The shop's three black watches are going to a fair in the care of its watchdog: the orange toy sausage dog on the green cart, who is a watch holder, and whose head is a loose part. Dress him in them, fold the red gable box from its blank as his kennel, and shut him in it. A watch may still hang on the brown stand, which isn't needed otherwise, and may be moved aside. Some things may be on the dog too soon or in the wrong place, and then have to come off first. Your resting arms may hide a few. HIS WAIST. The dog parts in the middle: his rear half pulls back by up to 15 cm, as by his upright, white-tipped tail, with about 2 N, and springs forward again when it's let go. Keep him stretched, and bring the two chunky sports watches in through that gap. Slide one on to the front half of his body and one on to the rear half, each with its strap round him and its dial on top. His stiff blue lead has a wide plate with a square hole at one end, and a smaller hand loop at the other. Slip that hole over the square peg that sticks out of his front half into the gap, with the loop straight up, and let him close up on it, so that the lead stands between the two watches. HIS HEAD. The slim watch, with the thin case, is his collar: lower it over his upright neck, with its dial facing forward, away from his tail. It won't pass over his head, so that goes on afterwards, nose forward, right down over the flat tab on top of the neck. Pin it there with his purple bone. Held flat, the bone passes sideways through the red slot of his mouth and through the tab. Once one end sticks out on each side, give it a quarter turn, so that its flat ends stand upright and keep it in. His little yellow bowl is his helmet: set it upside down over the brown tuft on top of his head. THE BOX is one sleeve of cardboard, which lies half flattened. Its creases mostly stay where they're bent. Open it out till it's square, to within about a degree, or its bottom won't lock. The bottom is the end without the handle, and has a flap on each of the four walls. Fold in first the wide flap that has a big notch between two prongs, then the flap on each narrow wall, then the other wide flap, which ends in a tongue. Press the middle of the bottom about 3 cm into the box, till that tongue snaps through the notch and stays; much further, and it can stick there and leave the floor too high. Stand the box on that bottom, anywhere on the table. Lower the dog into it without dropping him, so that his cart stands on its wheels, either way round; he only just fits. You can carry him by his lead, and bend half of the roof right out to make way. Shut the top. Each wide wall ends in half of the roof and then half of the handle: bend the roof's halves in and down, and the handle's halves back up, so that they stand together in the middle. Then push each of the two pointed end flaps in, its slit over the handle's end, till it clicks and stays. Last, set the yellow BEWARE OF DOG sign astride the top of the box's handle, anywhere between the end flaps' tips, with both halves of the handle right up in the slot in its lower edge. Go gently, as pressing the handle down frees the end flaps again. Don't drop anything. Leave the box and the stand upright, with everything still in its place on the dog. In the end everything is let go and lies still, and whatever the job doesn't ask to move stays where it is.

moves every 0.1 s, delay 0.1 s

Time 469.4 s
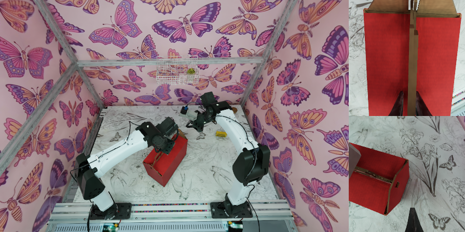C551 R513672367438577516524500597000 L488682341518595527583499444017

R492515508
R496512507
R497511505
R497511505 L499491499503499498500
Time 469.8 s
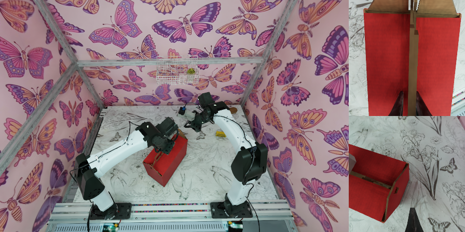C551 R511673368438576516524499597000 L488682341519595527583499444017

R497511504 L499482499506499496500
R497511504 L495473493510499493500
R497511504 L492464488514499491500
R497511504 L487463481515499490500
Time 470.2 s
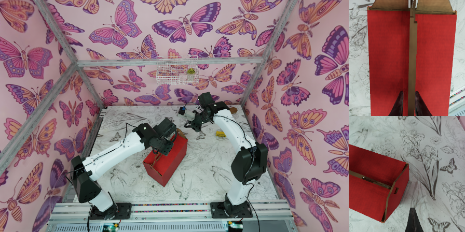C551 R511673368438576516524499597000 L485678337521593530583499444017

R497511504 L485464479515499490500
R498510504 L484469478514498491500
R498507503 L483477477512497492500
R499503501 L482482476511497493500
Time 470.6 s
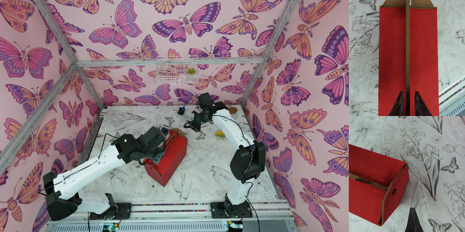C551 R511675369438577515523500597000 L479670326530587540581499442017

L480485474510496493500
L487487485508496495500
L486490485508495495500
L485495484507495496500
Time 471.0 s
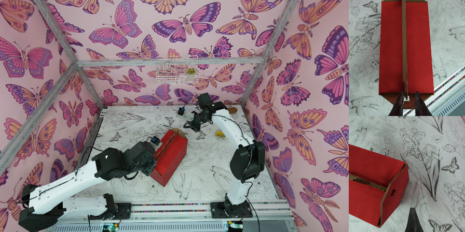C551 R511675369438577515523500597000 L473667317535582546581498441017

L482498481507495497500
L488493489506496496500
L492499498505495497500
L495508502504495498500
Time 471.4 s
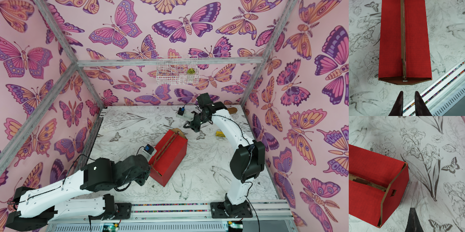C551 R510675369438577515523500597000 L469667310537579548581499441017

L497512501503495499500
L500507501504496497500
L503500503504497495500
L504499505504497495500
